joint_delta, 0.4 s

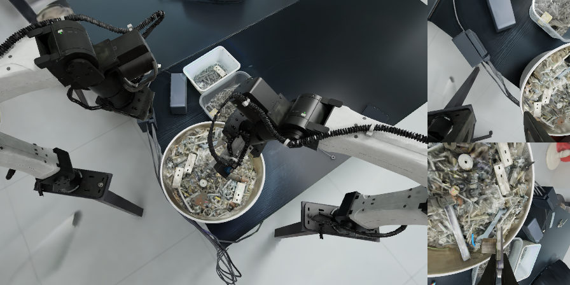R joints 66 83 67 -43 -6 -88, 132 -45 179, 12 52 -85, 37 77 52, 6. L joints -56 81 82 -81 -5 -46, 158 174 219, 17 -10 -98, -18 -98 7, 56. Camera -118 -46 770, 37 5 -93, 14 -99 0

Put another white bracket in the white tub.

R311621642373256736494 L441547507529509434492
